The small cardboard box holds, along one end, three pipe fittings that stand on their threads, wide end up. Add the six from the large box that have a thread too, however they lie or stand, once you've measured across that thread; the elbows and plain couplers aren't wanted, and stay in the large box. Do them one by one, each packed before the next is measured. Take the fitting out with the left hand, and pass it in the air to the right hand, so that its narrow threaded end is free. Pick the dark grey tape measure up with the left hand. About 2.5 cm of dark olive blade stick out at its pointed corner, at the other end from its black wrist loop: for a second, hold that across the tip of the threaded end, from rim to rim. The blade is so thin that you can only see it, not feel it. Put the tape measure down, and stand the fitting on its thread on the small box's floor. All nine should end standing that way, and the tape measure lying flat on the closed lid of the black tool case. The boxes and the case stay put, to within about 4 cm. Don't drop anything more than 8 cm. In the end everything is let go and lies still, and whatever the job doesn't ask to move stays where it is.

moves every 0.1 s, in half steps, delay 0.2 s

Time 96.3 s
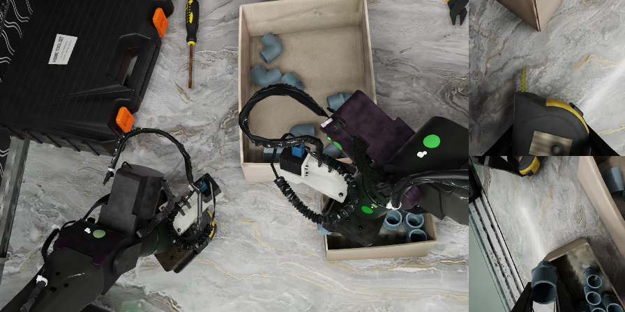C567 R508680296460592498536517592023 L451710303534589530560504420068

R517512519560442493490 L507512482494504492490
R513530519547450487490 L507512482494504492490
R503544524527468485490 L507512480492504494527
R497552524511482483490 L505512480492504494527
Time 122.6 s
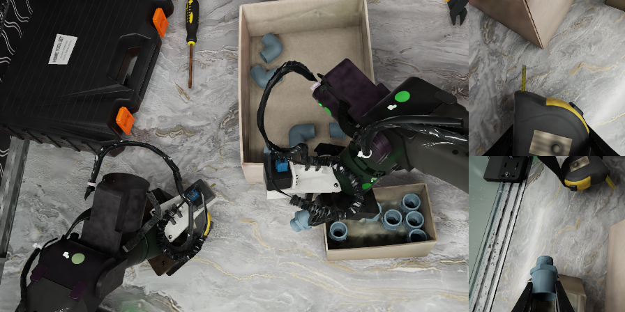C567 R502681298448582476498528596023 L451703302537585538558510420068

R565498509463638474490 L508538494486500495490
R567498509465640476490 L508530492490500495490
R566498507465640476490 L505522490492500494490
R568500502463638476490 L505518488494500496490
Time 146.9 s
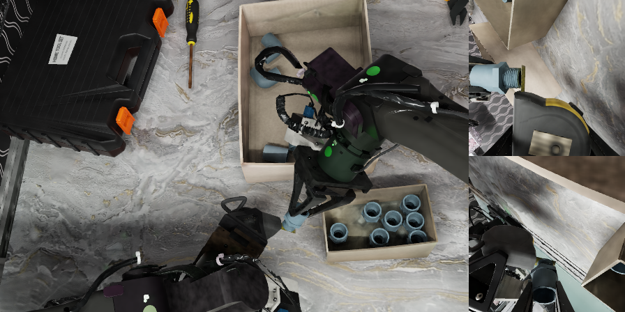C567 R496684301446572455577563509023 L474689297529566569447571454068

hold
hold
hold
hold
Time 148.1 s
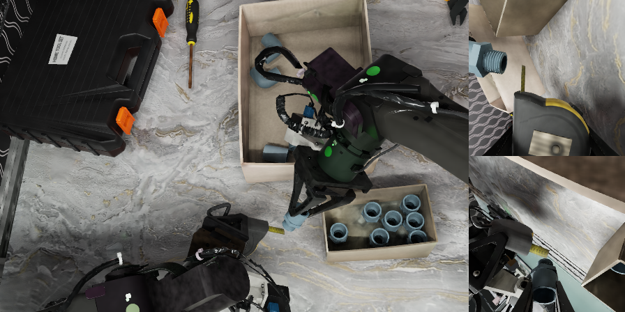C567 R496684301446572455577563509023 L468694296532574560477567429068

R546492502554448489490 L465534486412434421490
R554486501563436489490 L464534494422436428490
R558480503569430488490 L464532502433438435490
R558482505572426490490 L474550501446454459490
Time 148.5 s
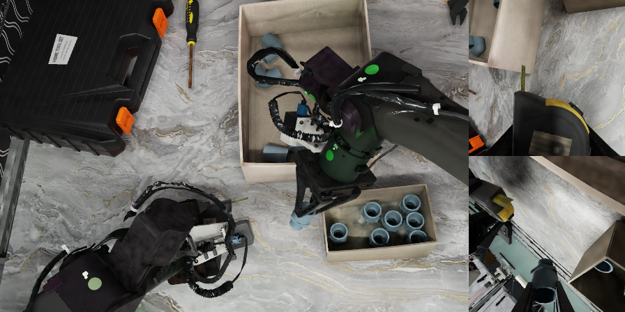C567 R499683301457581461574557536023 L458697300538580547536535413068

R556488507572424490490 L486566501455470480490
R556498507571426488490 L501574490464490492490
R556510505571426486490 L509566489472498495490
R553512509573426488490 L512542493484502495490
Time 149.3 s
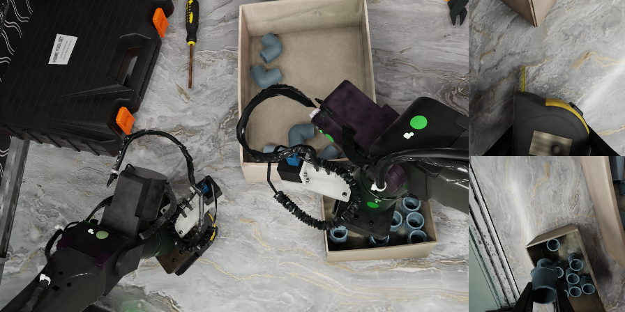C567 R514679298476597499523506597023 L451711301533590529561503421068

R531526512554440489490 L512504491498504492490
R517546515529458484490 L512504491498504492527
R509564516509474480490 L511506489496504492527
R499568518497488478490 L501488478494504494521
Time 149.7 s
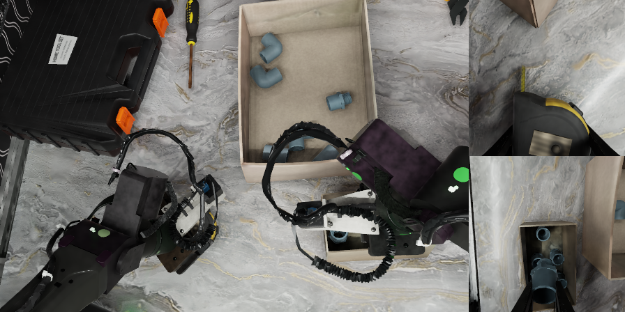C567 R519681296477596515493482598023 L452711302534589529561503420072

R499574514491494478490 L488474461492502498500
R501560512493496482490 L501430484496504498500
R499544512495498488490 L523396511502508498500
R501526510500500492490 L557384549502514498477
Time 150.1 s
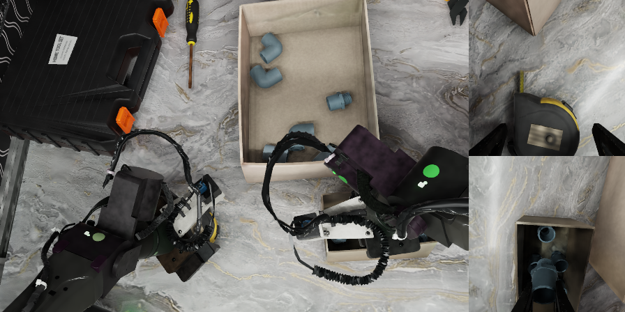C567 R519691297486599509486489598023 L452706301539587531560502420093

R501516510 L577394564500516498477
R501510510 L592428571492520500471
R501508510 L598450579490520501483
R501508510 L602468583490522499482
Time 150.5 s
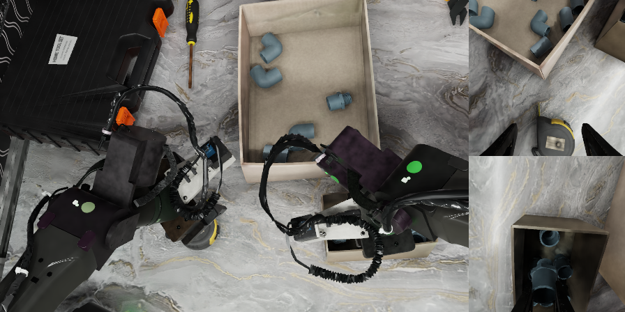C567 R519693297488599508485491598023 L465687314544584532554504416063

R501508510 L609476586492522498490
R500508508 L611484588494524498495
R500504506 L615486588496528498500
R500502504 L613500588496528498500
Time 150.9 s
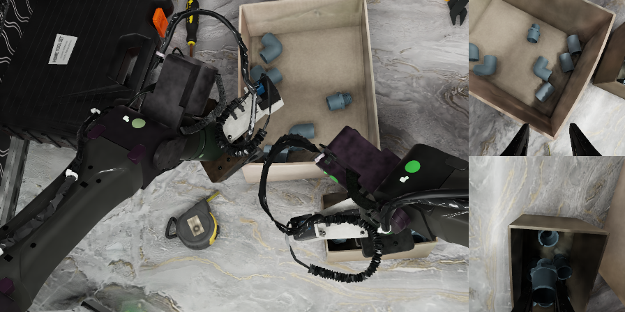C567 R519694298489599508485490598023 L483681331549583525546500411046

L613514586496528498500
L602550575494526500500
L591578563494522502500
L568594540492518504500
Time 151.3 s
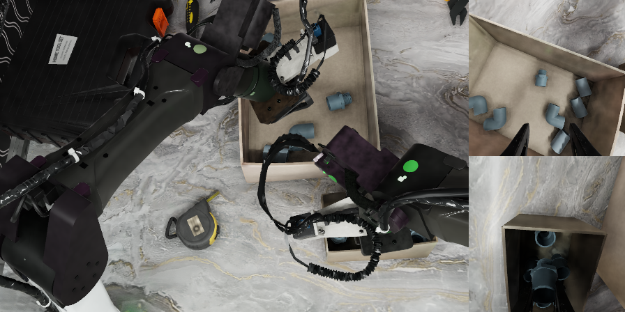C567 R519694299489599509485489598023 L502681350555581521536500407046

L554592529494514504500
L537568518498510502500
L529546515500508500500
L520524507502508500500
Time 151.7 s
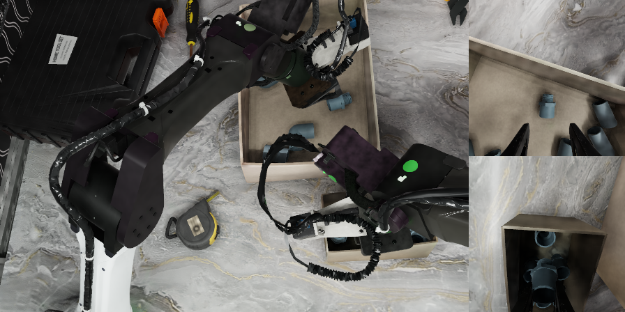C567 R519694299489599509485489598023 L510696357554583514531496405046

L516512503502506500500
L512508497502506502500
L510510493500506502500
L508510494500506502500
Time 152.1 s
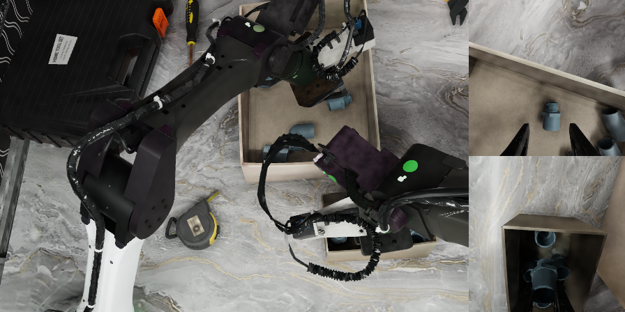C567 R519694299489599509485489598023 L512697358555582515530497405046

L508512494500506502500
L506512494
L504510496
L500506498
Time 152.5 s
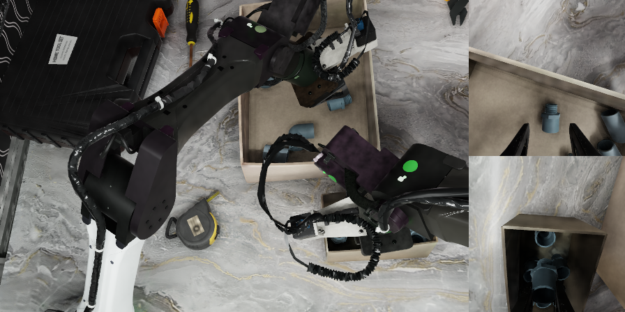C567 R519694299489599509485489598023 L513698358556582514529497404046

hold
hold
hold
R500516500498500494490 L500514500496500502500
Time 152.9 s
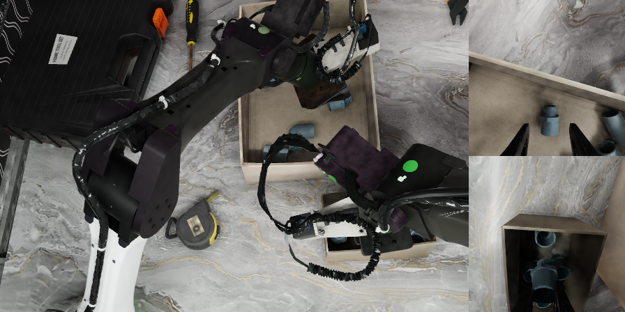C567 R519694299489599509485489598023 L513699358555582514527498404046

R500532500495500490490 L502528500494500504500
R498546502491500486490 L506546500490502505500
R494548504491500486490 L504558498488502507500
R492538506493500488490 L506558496488502507500
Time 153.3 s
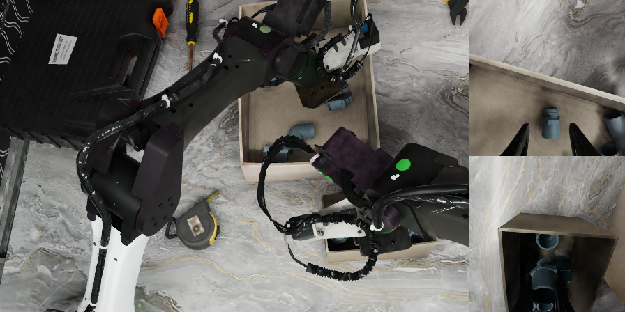C567 R519698298494600505485494599023 L514701359555583513527497404046

R490526509496500492490 L508554496490502507500
R490518509498500494490 L510538495492502504500
R492514506 L512528495494502502500
R496508504 L506514494
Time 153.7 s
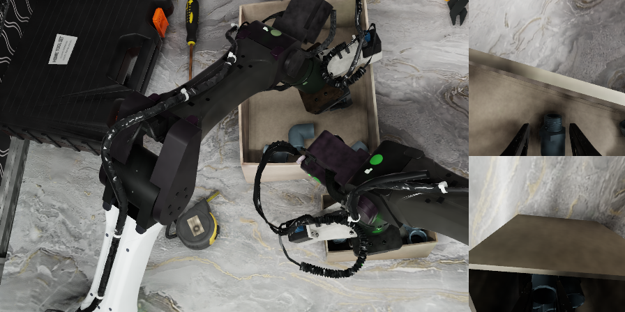C567 R519705299500600500484500599023 L515710359552585508526492404045

R496502502 L502508494
L500504494
L500504496
L500504496
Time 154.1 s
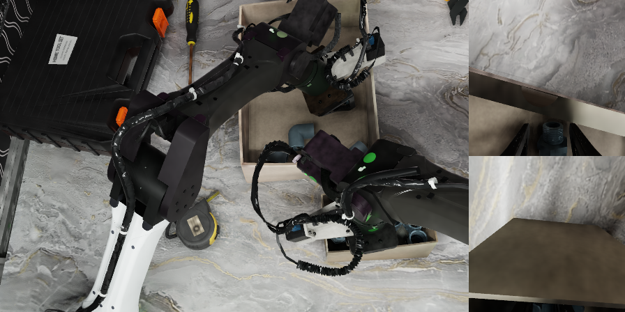C567 R518706299500600500484500599023 L516711359553585507526492404046

L500504496
L498504494
L498506494
L500504496
L500504498
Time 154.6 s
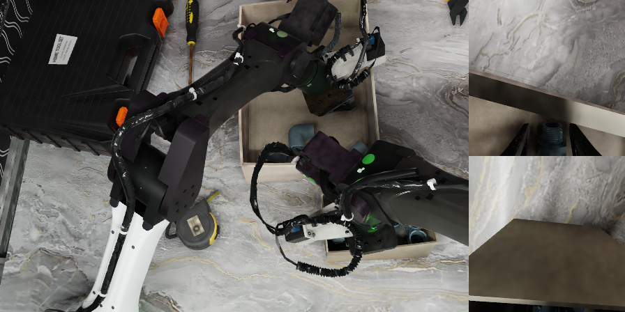C567 R518706299501600500484500599023 L516711359552585506526491404046

L498504498
hold
hold
hold
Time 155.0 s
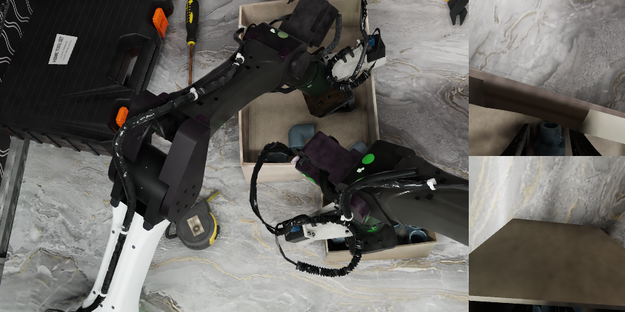C567 R518706299501600501484499599023 L516712358552585506526491404046

R500500500498500498515 L500500500500500500469
R500500500498500498515 L500500500500500500469
R502500500498500500512 L500500500500500500483
R504500498 L500500500500500500492
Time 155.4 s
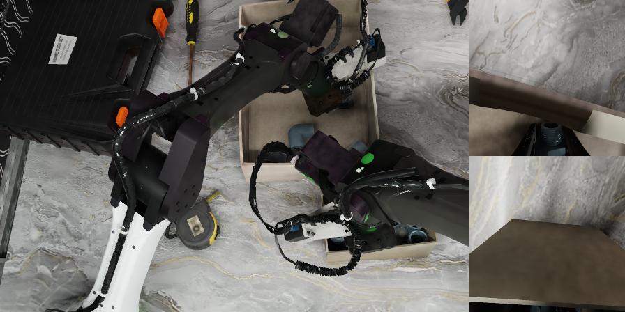C567 R517706300501600501484499599036 L516712358552585506526491404023

R504500496 L500500500500500500492
R504500496 L500500500500500500492
R504488498502500504500 L486480493496492504490
R504474496506500508500 L471462485494484508490
R516438497517500511500 L458418466485456521490
R526406501527500515500 L449376447478430531490
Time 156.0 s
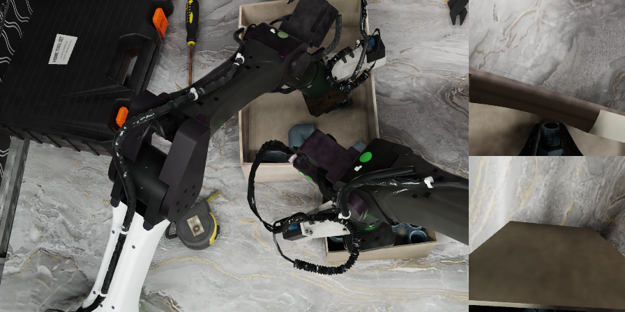C567 R517705300500600501484499599037 L516712358552586505527490404023

R522386507540478490500 L446348419478406533490
R517384511548456461500 L445342397480392533490
R493400514547436433500 L435364377478388531490
R481412521546428419500 L423398366472386534490
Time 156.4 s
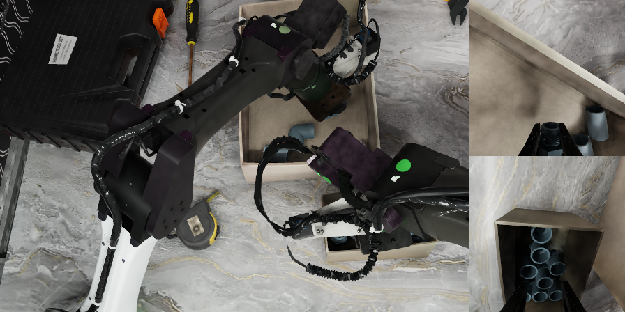C567 R519689300498598518477482596037 L512695346536593509559485420023

R477424525545428411500 L424434382472400530490
R479428523545426408500 L431450399475412527490
R473422523545426409505 L444462433485434521490
R467416524547426411505 L456464456495450514490
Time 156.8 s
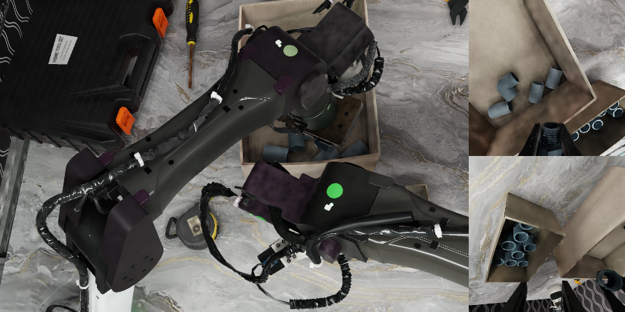C567 R508677301518589543437477574037 L507681326521597508588484455023

R459422524546428417500 L463468480503468510490
R451430523544430422500 L470472494506478506490
R468460536533442436500 L474474499506486506490
R483488551525454449500 L476478501508492506490
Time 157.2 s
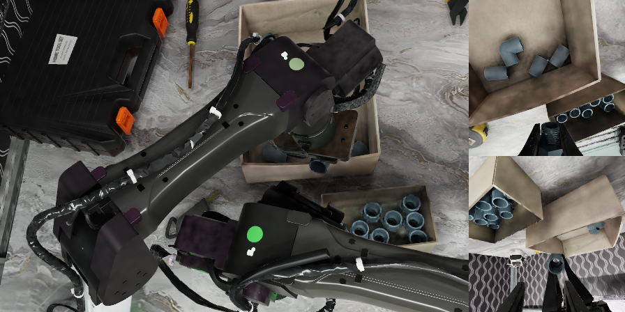C567 R498668302525569567409492542041 L504679321515599506595487473023

R507506554514472463500 L478478501508494506490
R518516547509486474500 L480478503508496504490
R516502535507492484500 L482480503508496502490
R509490522507494490500 L488486501506498502490
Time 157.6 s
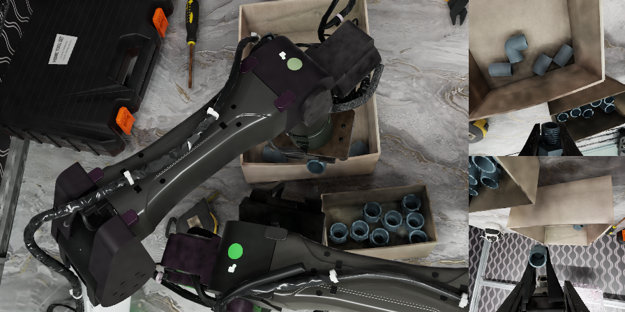C567 R496670307525560576404509525041 L503678321513599507596489476023

R507484512508496494500 L492496500
R507484510508496496500 L498504500
R508484508508498496500 L500508500
R508484508506498496500 L500508500
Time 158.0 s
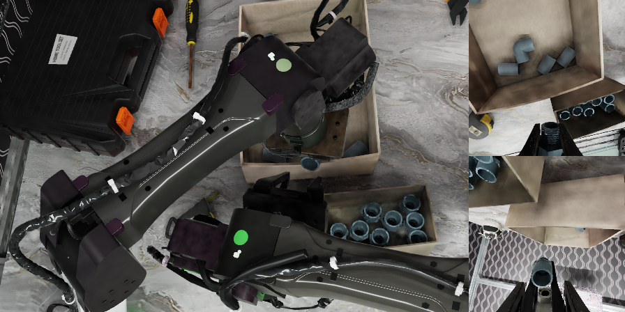C567 R497671309526560576404511524041 L501675321513599511597490476023

R508484508506498496500 L502506500
R508488506 L502506500
R506492502 L502504500
R502496500 L502504500
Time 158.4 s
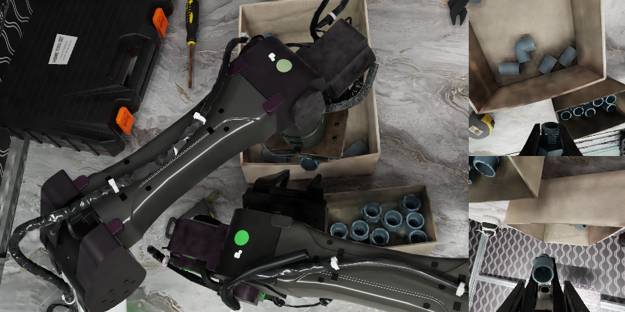C567 R498669309526557578403512523041 L501676321513599510597490476023

L502504500
L502504500
L502504500
L502504500
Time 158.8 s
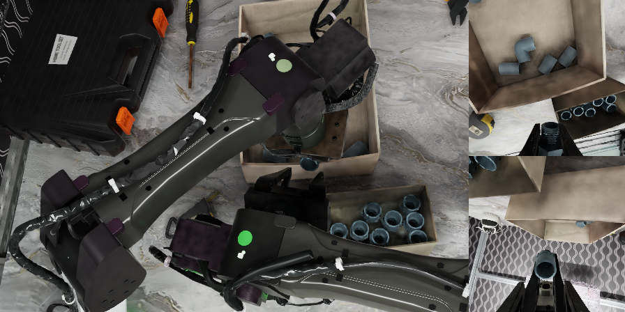C567 R498668310526557578404513523041 L501676321512599510597490476023

L502504500
L502504500
L502504500
L502504500
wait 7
R499512516502502504500
R500524530504502504500
R504532536504502502500
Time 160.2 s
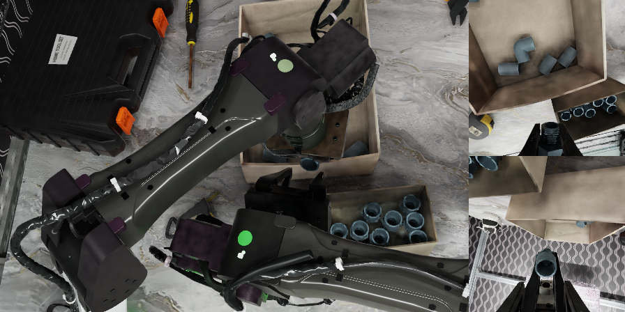C567 R498668310526557578403512523041 L501676321513599510597490476023

R514534535502500496500
R507522524
R501510514
R496502506
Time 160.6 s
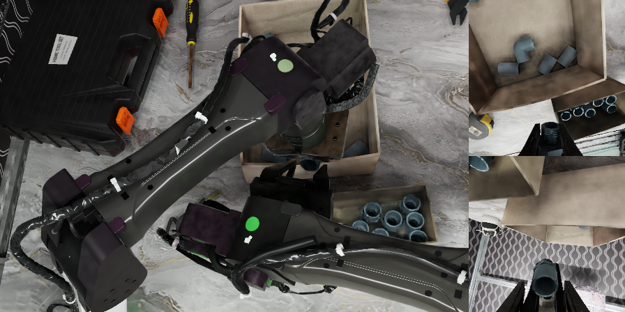C567 R500673314528557578404513525041 L501676321513599510597490476023

R498502504
hold
hold
hold
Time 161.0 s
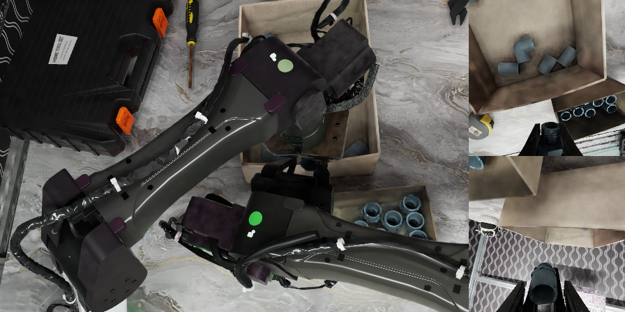C567 R500673315527556578404512525041 L501676321513599510597490476023

hold
hold
R502496500
R502496500
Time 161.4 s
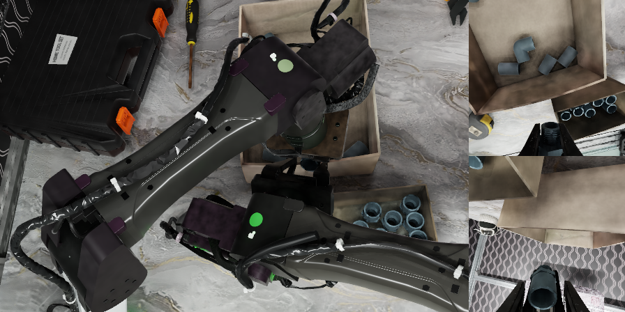C567 R500674316527556578404513524041 L501676321513599510597490476023

R502496500500500500471
R502496500500500502471
R500498500500500500484
R500498500500500502490
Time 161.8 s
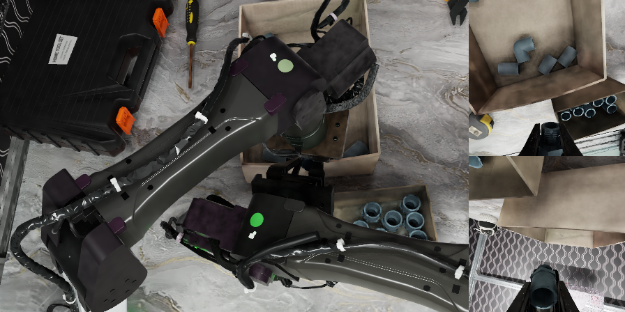C567 R500674316527556579404513524023 L501676321512599510597490476023

R500498500500500502491
R500498500500500502491
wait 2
L500500502500500500527
L500500502500500500527
L500500500500500500519
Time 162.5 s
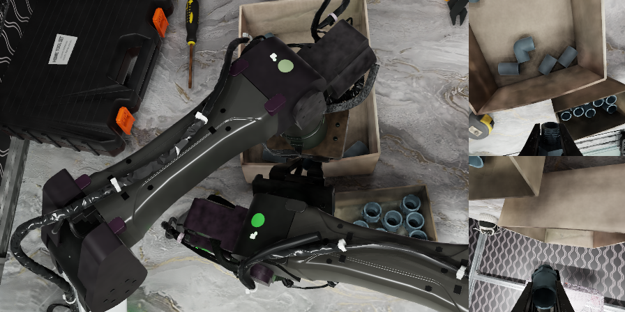C567 R500673316527555579404513524023 L501676321513599510597490476039

hold
R498506500
R498506500
R498506500 L490476493496500502500
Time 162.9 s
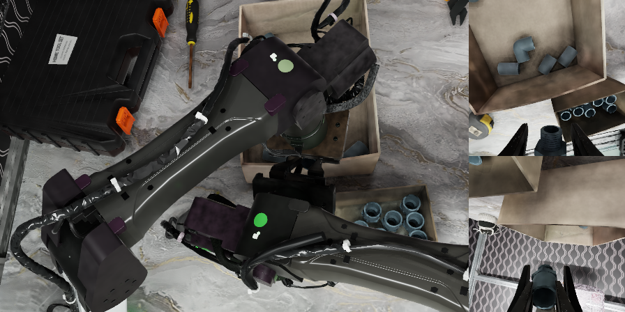C567 R500673316526555579404512524023 L501676321512599510597490476048

R498506500 L479454483494500506500
R500506500 L467410488500502500500
R498506500 L460376496508506494500
R497514490489512515490 L414400505514514491500
R497524482480524531490 L370424513520520491500
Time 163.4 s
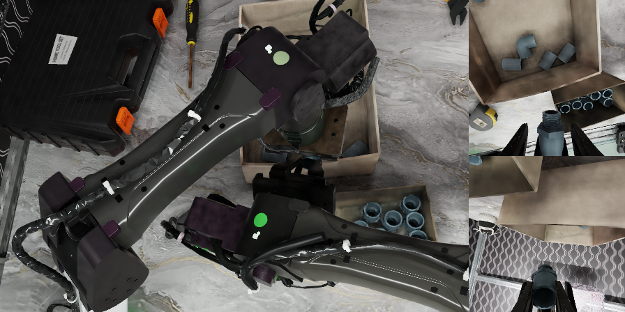C567 R500673316526555579404512524023 L500668320513599509596490475048

R495528474469546556490 L336456511524526491500
R492528470462564574490 L341470514530532490500
R492526470458578584490 L368500505541548488500
R492524466456586586490 L390524496551560485500
